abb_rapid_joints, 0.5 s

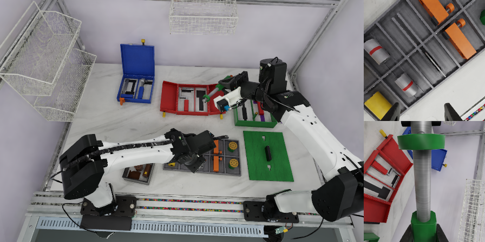R joints 18 81 73 -22 -28 -104, 379 -96 291, 57 68 -46, 32 34 89, 22. L joints -64 94 65 -44 -7 -22, 167 -7 91, 23 -22 -95, -68 -74 1, 48. Camera -110 45 853, 51 0 -86, 3 -100 2
T_ROB_R: MoveAbsJ [18.3,81.4,72.6,-22.2,-27.6,-104.5], vmax, fine, tool0;
T_ROB_R: g_MoveTo 21.8;
T_ROB_L: MoveAbsJ [-64.4,93.6,64.8,-44.0,-6.7,-21.7], vmax, fine, tool0;
T_ROB_L: g_MoveTo 47.7;

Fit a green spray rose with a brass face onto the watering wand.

T_ROB_R: g_MoveTo 0.0;
T_ROB_L: MoveAbsJ [-68.6,112.8,88.0,-50.7,-4.2,-20.0], vmax, fine, tool0;
T_ROB_L: g_MoveTo 47.9;
